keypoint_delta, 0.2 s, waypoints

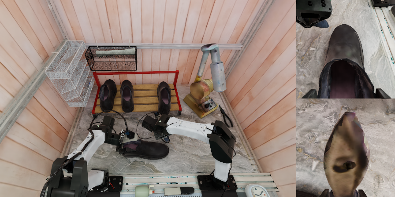R 106 783 383, 20 89 41, 92 -31 22, 33. L -69 752 291, 84 54 -2, -2 0 -100, 68. Camera 871, 1 77 64, 100 -1 0

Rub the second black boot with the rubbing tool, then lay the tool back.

R502502501530489506469510491 L499502501500504546497502465
